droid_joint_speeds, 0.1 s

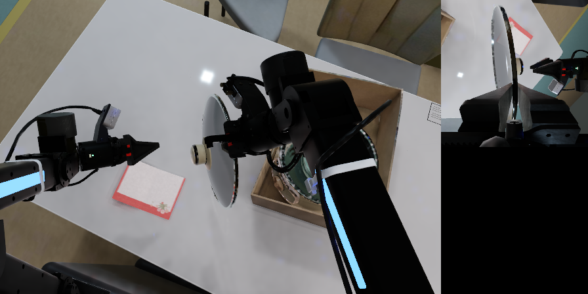R joints 33 116 114 -72 -24 1, 348 45 356, -6 53 -85, -51 71 48, 6. L joints 22 99 34 10 62 -12, 338 218 236, 57 -69 -45, 9 59 -80, 57. Camera 147 -7 919, 33 11 -94, 31 -95 0

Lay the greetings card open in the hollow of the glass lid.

[0.36, -0.33, -0.11, -0.25, 0.75, -0.01, 1.00, 0.23, 0.64, 0.66, -1.33, -0.08, 1.29, 0.41]
